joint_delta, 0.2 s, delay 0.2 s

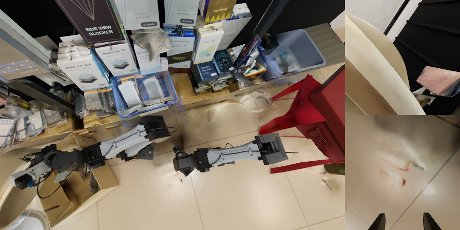R joints 103 61 23 -36 -10 62, -71 -52 165, -23 23 -95, 64 -70 -33, 46. L joints 117 41 30 23 29 -44, -57 524 498, 5 98 18, 78 -15 61, 5. Camera -39 9 1031, 29 2 -96, 5 -100 0

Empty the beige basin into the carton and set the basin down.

R500500500500500500501 L552450439611531408495
